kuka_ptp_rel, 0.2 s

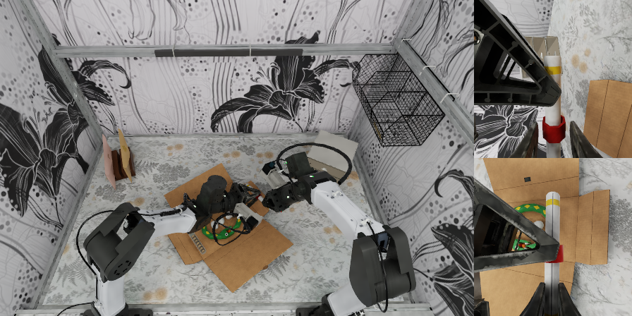R joints 15 90 66 -43 -29 -12, 321 -138 139, 22 55 -80, 60 -73 -34, 13. L joints -43 111 62 30 22 90, 349 -103 134, 39 -86 -34, -23 27 -94, 33. Camera -117 -38 910, 63 0 -78, -1 -100 0

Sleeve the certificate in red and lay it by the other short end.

R: PTP_REL {A1 0.05, A2 0.06, A3 0.04, A4 0.02, A5 0.04, A6 0.19}
R: GRIP(0.0)
L: PTP_REL {A1 -0.10, A2 0.02, A3 0.08, A4 -0.03, A5 -0.10, A6 -0.04}
L: GRIP(33.8)
